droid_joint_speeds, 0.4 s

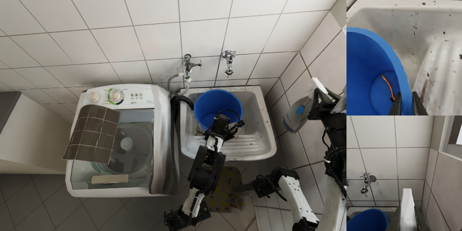R joints -34 38 65 -27 -14 0, 221 -328 729, 94 -34 0, -34 -94 0, 18. L joints -43 120 67 8 25 39, 326 -165 310, 19 -74 -65, -97 -6 -22, 15. Camera 68 187 1217, 45 -6 -89, -32 -94 -10

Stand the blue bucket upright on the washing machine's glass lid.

[0.00, 0.00, 0.00, 0.00, 0.00, 0.00, 0.99, 0.01, 0.02, 0.00, 0.01, 0.02, 0.01, 1.00]
